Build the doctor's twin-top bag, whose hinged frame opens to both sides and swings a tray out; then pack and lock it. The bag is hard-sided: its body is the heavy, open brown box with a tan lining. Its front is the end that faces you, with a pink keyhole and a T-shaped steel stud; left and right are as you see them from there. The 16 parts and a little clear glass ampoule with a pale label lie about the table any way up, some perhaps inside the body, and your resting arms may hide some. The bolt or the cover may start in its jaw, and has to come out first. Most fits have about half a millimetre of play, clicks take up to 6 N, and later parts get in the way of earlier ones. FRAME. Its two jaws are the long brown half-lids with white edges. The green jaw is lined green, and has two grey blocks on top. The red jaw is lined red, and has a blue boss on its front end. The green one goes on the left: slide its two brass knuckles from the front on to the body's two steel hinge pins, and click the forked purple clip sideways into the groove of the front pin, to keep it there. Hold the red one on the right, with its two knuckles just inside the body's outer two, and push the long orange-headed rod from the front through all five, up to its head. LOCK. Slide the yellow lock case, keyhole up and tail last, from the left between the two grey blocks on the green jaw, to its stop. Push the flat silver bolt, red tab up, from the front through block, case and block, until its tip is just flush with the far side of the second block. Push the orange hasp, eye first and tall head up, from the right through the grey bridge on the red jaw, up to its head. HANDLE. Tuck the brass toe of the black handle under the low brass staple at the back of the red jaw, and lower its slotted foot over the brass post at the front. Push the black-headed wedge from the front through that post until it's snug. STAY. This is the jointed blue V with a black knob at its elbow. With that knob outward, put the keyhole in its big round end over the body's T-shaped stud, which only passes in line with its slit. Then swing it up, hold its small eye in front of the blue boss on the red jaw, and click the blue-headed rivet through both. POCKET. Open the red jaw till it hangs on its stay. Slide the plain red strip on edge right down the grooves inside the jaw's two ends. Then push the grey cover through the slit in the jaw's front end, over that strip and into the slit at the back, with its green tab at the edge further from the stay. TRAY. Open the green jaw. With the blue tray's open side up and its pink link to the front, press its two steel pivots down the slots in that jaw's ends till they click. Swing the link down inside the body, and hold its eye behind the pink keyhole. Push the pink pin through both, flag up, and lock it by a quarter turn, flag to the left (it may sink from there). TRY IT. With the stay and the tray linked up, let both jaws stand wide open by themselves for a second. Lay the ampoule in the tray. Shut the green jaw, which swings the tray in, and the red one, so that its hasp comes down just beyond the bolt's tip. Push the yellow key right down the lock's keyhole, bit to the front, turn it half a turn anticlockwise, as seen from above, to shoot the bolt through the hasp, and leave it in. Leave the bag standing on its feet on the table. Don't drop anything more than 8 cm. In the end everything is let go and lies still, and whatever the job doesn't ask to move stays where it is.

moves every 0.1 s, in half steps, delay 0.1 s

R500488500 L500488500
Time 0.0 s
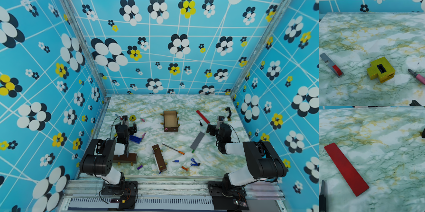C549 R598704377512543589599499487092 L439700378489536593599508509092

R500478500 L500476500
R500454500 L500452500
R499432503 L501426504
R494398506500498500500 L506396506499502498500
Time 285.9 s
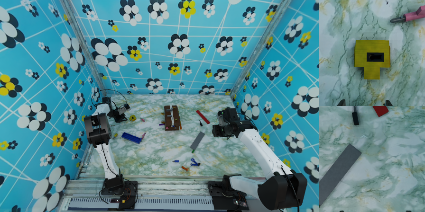C549 R589684350500591541600500500057 L431711397546583531551504414039

L509508496497500488500
L508504497498500489500
L504498499498500494500
L504496499
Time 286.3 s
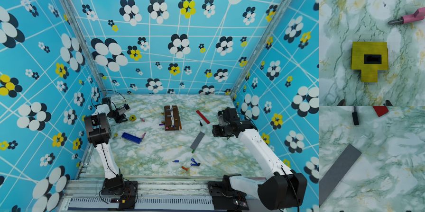C549 R589684350500591541600500500057 L432712397549582530551501414039

L503498501
hold
L509506503
L519516507
L524524508
L529530507
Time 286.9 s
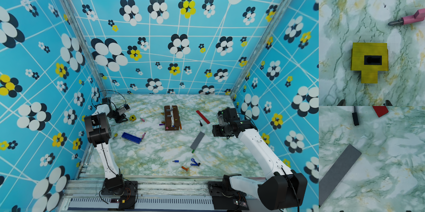C549 R589684350500591541600500500057 L432713397550581530551501414039

L530530506
L529524507
L522518507
L520516508
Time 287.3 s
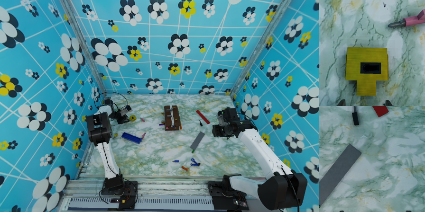C549 R589684350500591541600500500057 L434716398550581530551500414039

L519518507
L520522506
L521520503
L518514502
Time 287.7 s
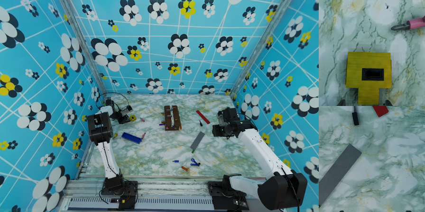C549 R589684350500591541600500500057 L435718399550581531551501414039

L514510500
L512506500
L512506500
L511508498
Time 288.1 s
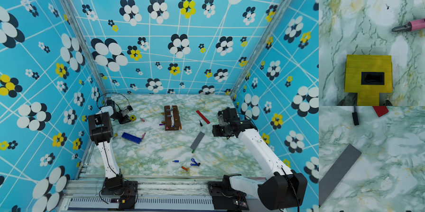C549 R589684350500591541600500500057 L436719399550581531551501414039

L511506498
L511506498
L511508498
L511508498
L511506498
L511508498
L511508498
L511508498
L511506498
L511508498
L511506498
L511506498
L509506499
L509506499
L508506497
L508506497
L509504499
L509504499
L509504499
L507504500
L507504500
L507504500
L506504498
L507504500
L506504498
L504504499
L504502499
L504502499
L504502499
L504502499
L504502499
L504502499
hold
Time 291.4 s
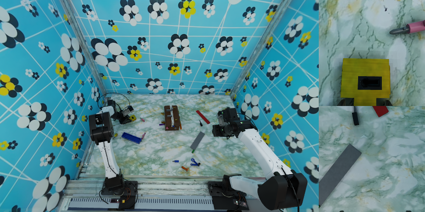C549 R589684350500591541600500500057 L437719399551581530551500414039

hold
hold
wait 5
L494502499500500500461
L492502498500500500460
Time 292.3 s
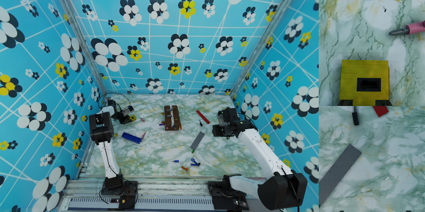C549 R589684350500591541600500500057 L438719399551581530551500414030

L493502500500500500481
L496502498500500500481
L497502499500500500481
L497502499
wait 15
L497488499
L497476499
L507452500500502500490
L514428503500504500490
L548398511503514501490
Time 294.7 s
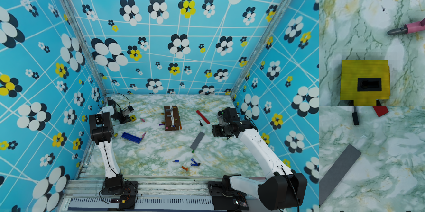C549 R589684350500591541600500500057 L438719398551581529551498414020

L583376517506522501490
L617370514507530500490
L599398502504524499490
L600402492502524499490
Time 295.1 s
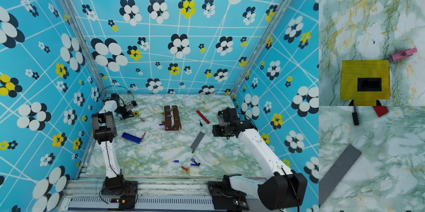C549 R589684350500591541600500500057 L448708402553581524542500409020

L587412486501522497490
L590406491505522497490
L597418487503524498490
L576438481501518497490
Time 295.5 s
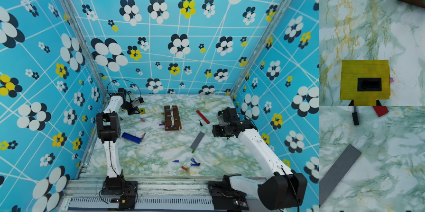C549 R589684350500591541600500500057 L460698402555581519532500405020

L574444478501518497490
L576450474501518497490
L587442476501522497490
L574446482503518498490
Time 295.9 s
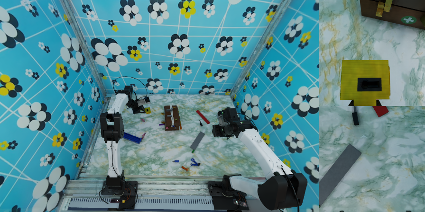C549 R589684350500591541600500500057 L471693400556582513523499403020

L579452475502520496490
L573460466501518497490
L572456467502518496490
L565456474505516497490
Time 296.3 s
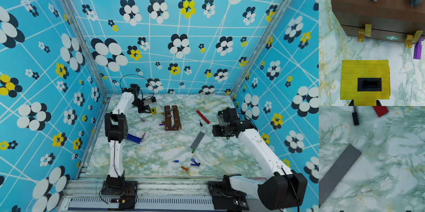C549 R589684350500591541600500500057 L482690397557582507513499401020

L558464479505514497490
L548470483504510495490
L542474487504508495490
L538476489502508496490
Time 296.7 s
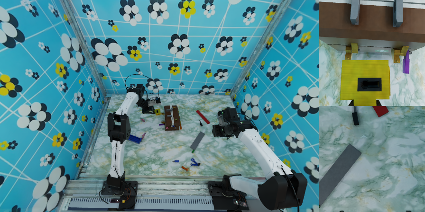C549 R589684350500591541600500500057 L489689394558582503507499400020

L534478490502506496490
L532480494504504495490
L532480494505502497490
L530482495505502497490
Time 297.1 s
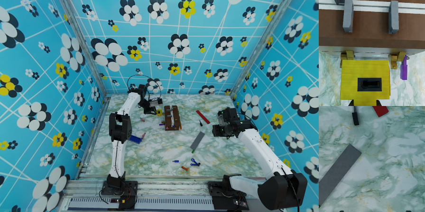C549 R589684350500591541600500500057 L492690393558582502505498400020

L530484495
L526480495
L519480497
L517476496
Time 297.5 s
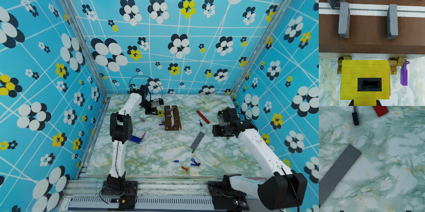C549 R589684350500591541600500500057 L494692393558582501504499400020

L517474496
L516474495
L516474495
L516474495
L516474495
L516474495
L516474495
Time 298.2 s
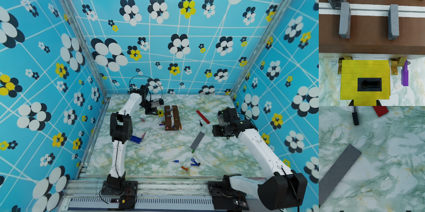C549 R589684350500591541600500500057 L494692393558582501504499400020

L514476496
L509476496
L504476499
L501476502
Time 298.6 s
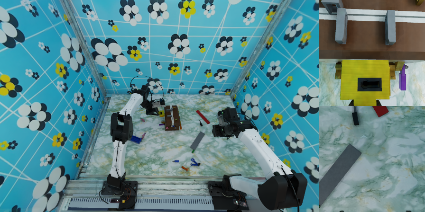C549 R589684350500591541600500500057 L495692393558582501504498400020

L500476500
L501476502
L500476500
L500476500
L500476500
L500476500
L502476499
L500476500
L500476500
L500476500
L500476500
L506482501
L510486501
L510488501
L512492500
L514494500
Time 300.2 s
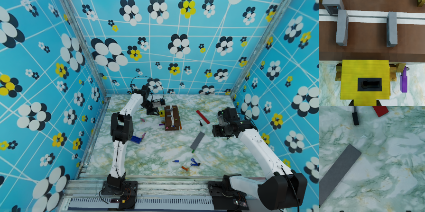C549 R589684350500591541600500500057 L496692393558581501504499400020

L513494501503502498490
L513492501
L514492500
L513492501
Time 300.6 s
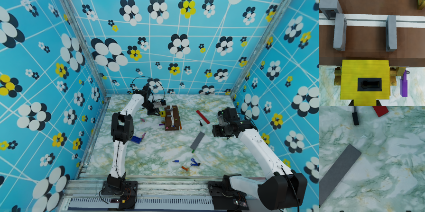C549 R589684350500591541600500500057 L498693393558581501504499400020

L513492501
L513492501
L513492501
L511492502
L511492502
L511492502
L511494502
L510494501
